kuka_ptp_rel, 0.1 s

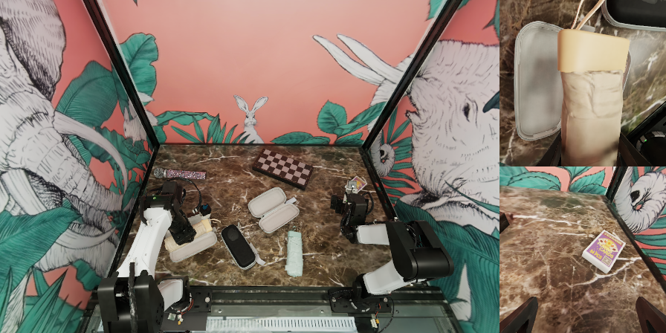R joints 3 88 22 40 22 -3, 373 -352 73, 83 -35 -43, -28 -93 22, 93. L joints 3 68 53 -71 6 57, 189 298 113, 7 -11 -99, -81 -59 1, 46. Camera -129 87 894, 63 -2 -78, 0 -100 2

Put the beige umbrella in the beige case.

L: PTP_REL {A1 0.21, A2 -0.03, A3 -0.05, A4 -0.08, A5 0.19, A6 0.40}
L: GRIP(1.2)
